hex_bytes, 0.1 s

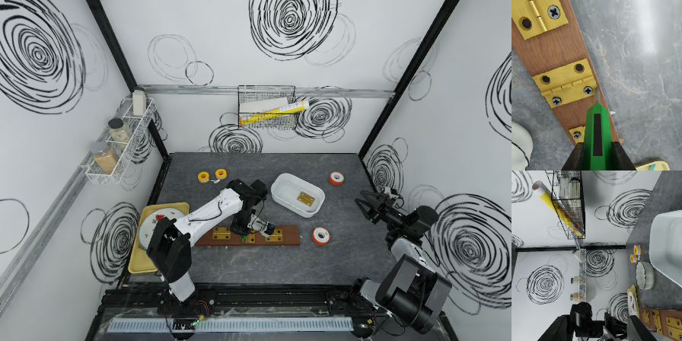R 401 649 421, -71 0 71, -1 100 -1, 49. L -31 763 337, -2 100 -5, -29 -5 -96, 21. Camera 900, 2 77 64, 100 -2 0

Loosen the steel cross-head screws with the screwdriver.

8008008008008008007408008008008038027F7FFF
